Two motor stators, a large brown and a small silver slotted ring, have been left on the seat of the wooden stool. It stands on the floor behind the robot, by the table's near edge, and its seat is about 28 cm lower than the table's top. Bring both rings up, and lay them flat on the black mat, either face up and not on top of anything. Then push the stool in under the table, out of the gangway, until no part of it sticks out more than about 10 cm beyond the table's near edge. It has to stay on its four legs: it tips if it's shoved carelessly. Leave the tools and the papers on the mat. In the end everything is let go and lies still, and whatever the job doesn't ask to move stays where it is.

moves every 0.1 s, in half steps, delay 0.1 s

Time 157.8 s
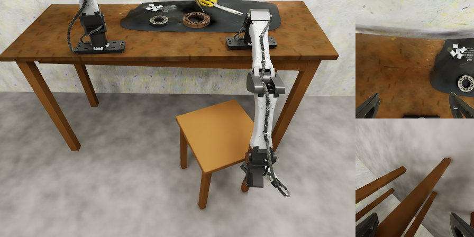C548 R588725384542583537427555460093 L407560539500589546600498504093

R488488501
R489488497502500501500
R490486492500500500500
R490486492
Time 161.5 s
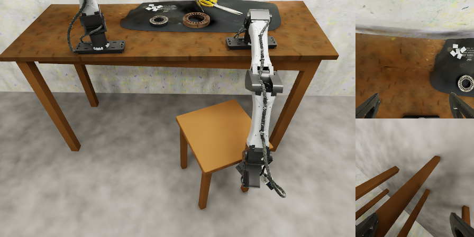C548 R581725381535588533422546459093 L407560539500589546600498504093

R422482402468514535500
R430482412471512532500
R422478421474514535500
R415476425474516537500
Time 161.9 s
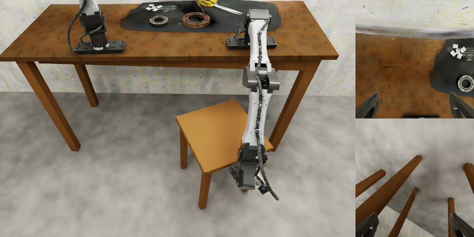C548 R571724375523594526414532460093 L407560539500589546600498504093

R425476432477514533500
R418470436480514536500
R411468442483514539500
R425470449486512534500
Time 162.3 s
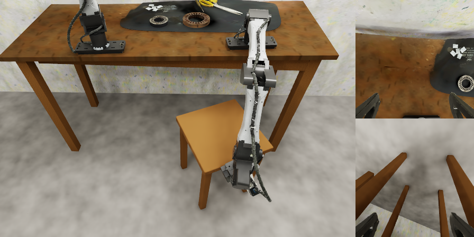C548 R561723373510597523408518464093 L407560539500589546600498504093

R428470467492512533500
R428472483498512532500
R438478507507512527500
R444484531514514521500
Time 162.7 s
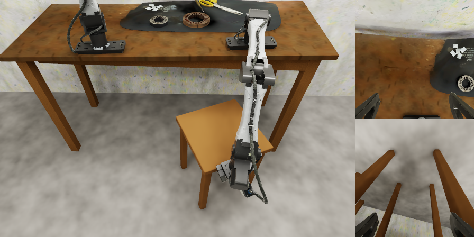C548 R555721372499597523406507466093 L407560539500589546600498504093

R447488553521516519500
R449490575529516517500
R439492575528520520500
R430492575526524520500
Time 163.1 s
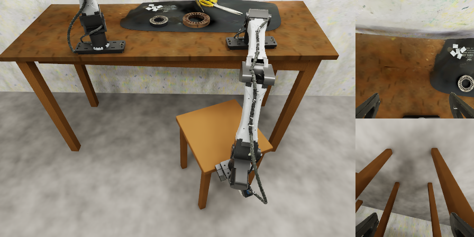C548 R553721372497597524406505466093 L407560539500589546600498504093

R426496576525528518500
R429498578523528519500
R429502578523530517500
R429504580521530517500
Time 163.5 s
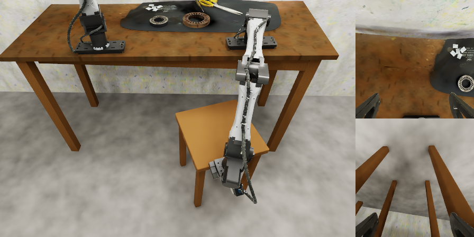C548 R546720373494597525404502472093 L407560539500589546600498504093

R428506582521532517500
R425510585521534517500
R424510589521536517500
R426512593523536517500
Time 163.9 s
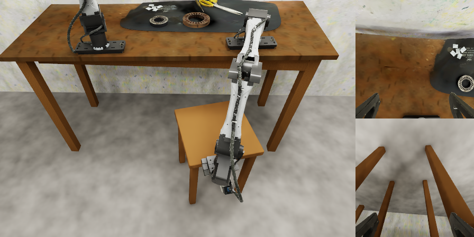C548 R537720376493597524402497482093 L407560539500589546600498504093

R427512597523536517500
R430512598524536514500
R433514603524536513500
R438516606525536510500
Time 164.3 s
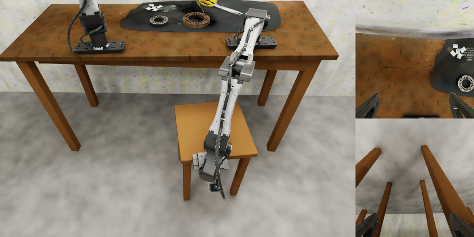C548 R529720378491597524401493492093 L407560539500589546600498504093

R441516610525536508500
R448518612527536508500
R451518616527536508500
R454520619526536506500
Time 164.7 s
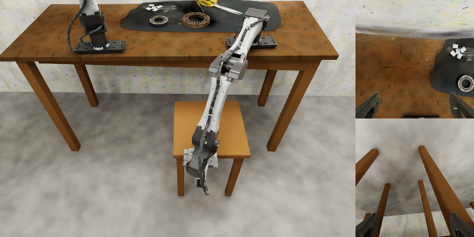C548 R519720382491597524401489504093 L407560539500589546600498504093

R459520622528536503500
R461520625527536499500
R468518628528536495500
R473518631527536491500
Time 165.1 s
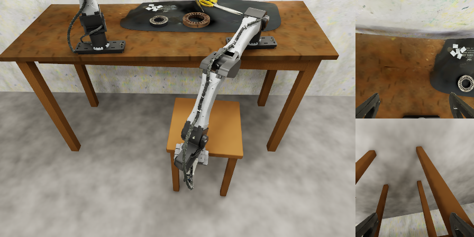C548 R511720387491596525402487515093 L407560539500589546600498504093

R479516631528536489500
R488516631528536487500
R494516631527536485500
R500518630527536483500
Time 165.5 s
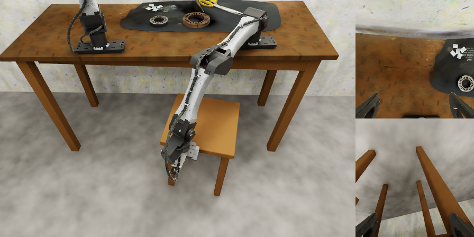C548 R502720394494596526404487526093 L407560539500589546600498504093

R506518630524536480500
R510516631523536476500
R516516630522536474500
R522514628522534472500
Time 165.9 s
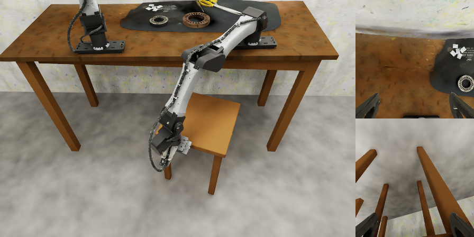C548 R495719402499597525408489537093 L407560539500589546600498504093

R528512629521534470500
R536512627521534468500
R540512626518534466500
R546510625518536465500
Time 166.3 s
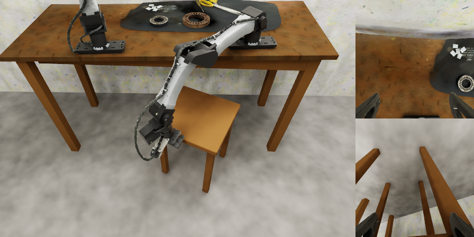C548 R488719411505597523412493548093 L407560539500589546600498504093

R542510593514526472500
R538508562511518479500
R541510539510512483500
R545510532510508483500
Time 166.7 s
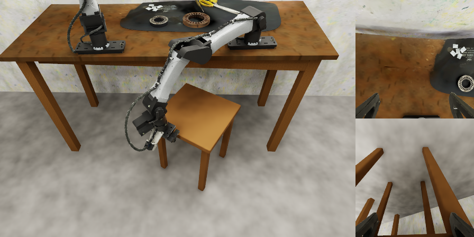C548 R485718417510597521416497555093 L407560539500589546600498504093

R539510525509508485500
R534508520507508486500
R531508517505506488500
R526506512504506491500
R521508509502506493500
R517506504500504494500
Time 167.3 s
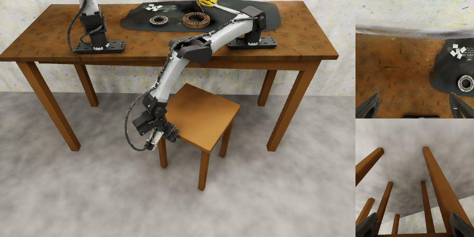C548 R485718417510597521416497555093 L407560539500589546600498504093

R513506501499504496500
R513506501499504496500
R513506501499504496500
R515506500499504496500
R515506500499504496500
R513506501499504496500
R513506501501504496500
R513506501501504496500
R513506501501504496500
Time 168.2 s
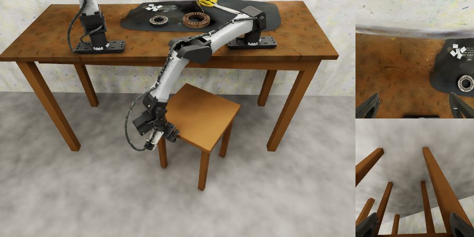C548 R485718417510597520416497555093 L407560539500589546600498504093

R513506501
R511506503
R511506503
R510506506
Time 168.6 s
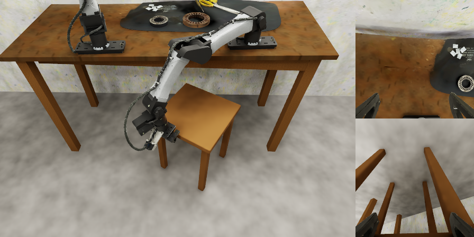C548 R485718416511597519418498557093 L407560539500589546600498504093

R508506506
R508508506
R507510478492496500500
R507510445481494505500
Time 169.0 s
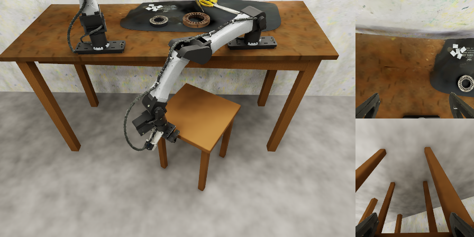C548 R486718416512597519418499557093 L407560539500589546600498504093

R503510448481496505500
R517512428476492502500
R519508413472490503500
R513504412470490505500
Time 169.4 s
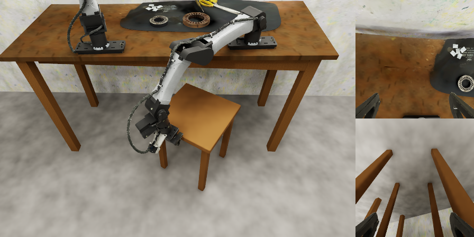C548 R492720412516598514417506556093 L407560539500589546600498504093

R521502410472488503500
R526498407471486501500
R517494413474488502500
R529494427479488499500
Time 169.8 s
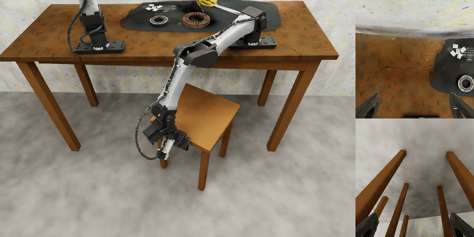C548 R501722405522597510416514553093 L407560539500589546600498504093

R538494439484488496500
R525494450487488497500
R520492464493490496500
R525494483499490494500
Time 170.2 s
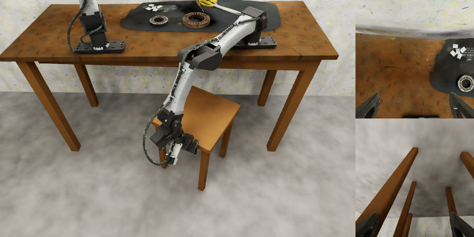C548 R509722401529595509416520550093 L407560539500589546600498504093

R530496505504488491500
R541498523509486487500
R553500540516484482500
R568502557521482476500
R578502557520478474500
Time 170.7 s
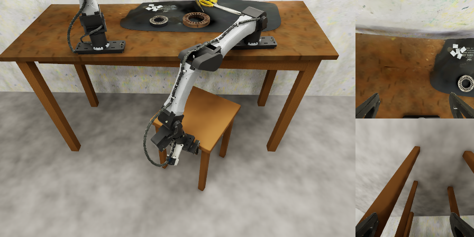C548 R510722400530595510416521551093 L407560539500589546600498504093

R588502556518476475500
R596502552516472473500
R600502553514470474500
R596502554512470474500
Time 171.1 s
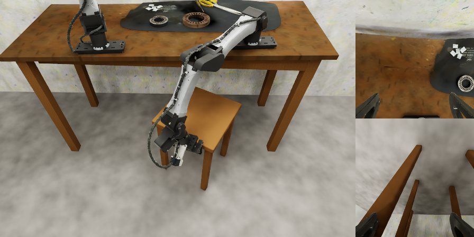C548 R517722400533593512414525545093 L407560539500589546600498504093

R590500556511472477500
R586500557509472479500
R584500555509472479500
R585500557509470479500
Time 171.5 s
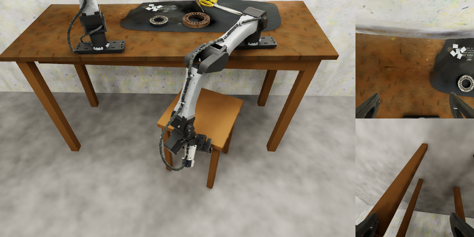C548 R527722401538591514412531537093 L407560539500589546600498504093

R585500559509470479500
R587500560507468480500
R590500564509466479500
R586500565508466482500
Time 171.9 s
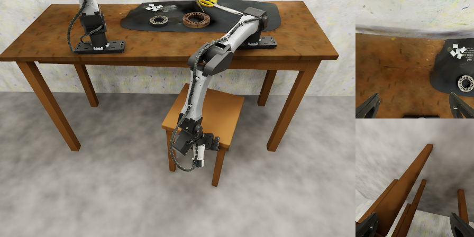C548 R535722402542590515412536529093 L407560539500589546600498504093

R581498566508466483500
R575496568509466485500
R570496567509466487500
R566496566508466490500
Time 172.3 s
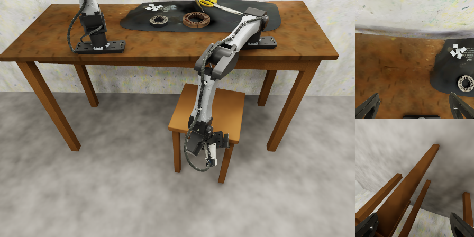C548 R546723405546587519412542519093 L407560539500589546600498504093

R562494565508466490500
R560494565506466490500
R556494568508466490500
R557494572508466490500
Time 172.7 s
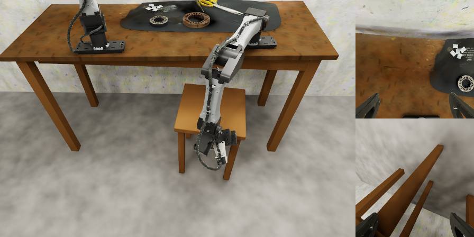C548 R555723408548585522412547510093 L407560539500589546600498504093

R558492574508464490500
R558492576506464490500
R557492578508462490500
R555492579508462490500
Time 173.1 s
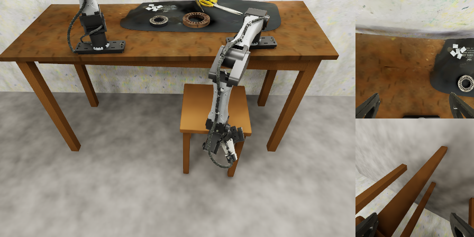C548 R565723413550583526414552500093 L407560539500589546600498504093

R550492576506464490500
R546492577506464490500
R549492580506462490500
R548492583506460490500
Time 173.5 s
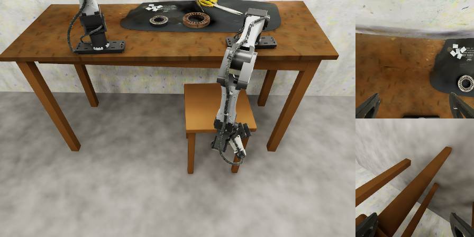C548 R572723417551581530417555494093 L407560539500589546600498504093

R548492583506460490500
R544494584505460488500
R542496584505462488500
R540498587505460486500
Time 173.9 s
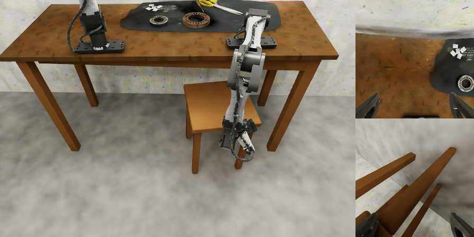C548 R580722423551578535420559486093 L407560539500589546600498504093

R542498593505460486500
R544498600507460486500
R543498607507458486500
R540498608509458487500
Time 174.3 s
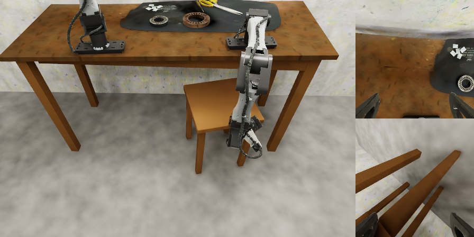C548 R586722428553575539426563478093 L407560539500589546600498504093

R532496601505460488500
R525498599505462488500
R523498599505460488500
R512498588506466492500
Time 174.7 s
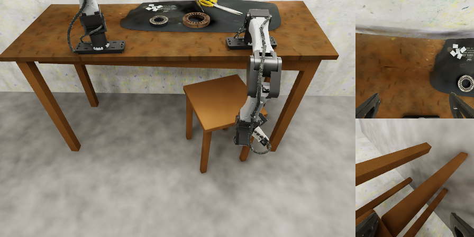C548 R593722436553571545433568472093 L407560539500589546600498504093

R504500563501472496500
R495500538496478499500
R491502523492482500500
R491504515490484501500
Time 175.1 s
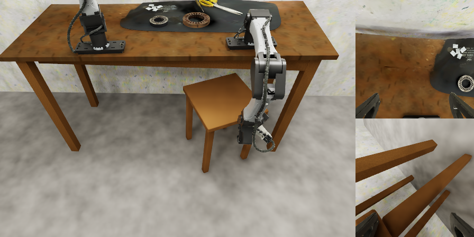C548 R596722439554569548436571469093 L407560539500589546600498504093

R492504510489486499500
R493504504487486499500
R494506500485486500500
R494508493484488500500
R495508489484488500500
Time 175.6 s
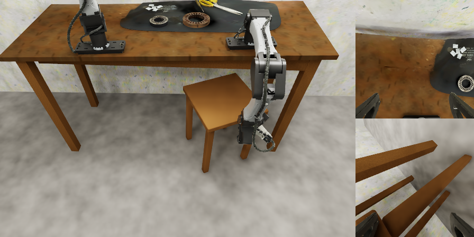C548 R596722439554569548437571469093 L407560539500589546600498504093

R493508489484488500500
R493508489484488500500
R493508489484488500500
R493508489484488500500
R493508489484488500500
R493508489484488500500
R493506489486488501500
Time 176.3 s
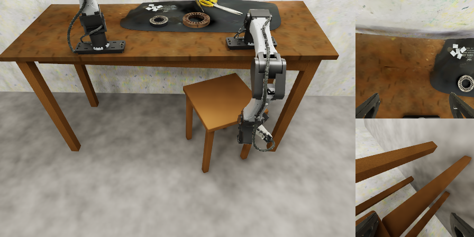C548 R597722439555570546437571467093 L407560539500589546600498504093

R491506490488490501500
R492506492490490502500
R492506492490490502500
R490506492493490504500
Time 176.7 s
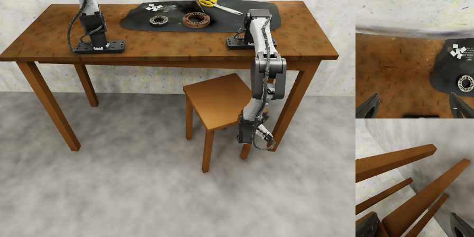C548 R597722438555570545439571465093 L407560539500589546600498504093

R490506494495492503500
R490506494495494505500
R490506494497496505500
R491506496498496507500
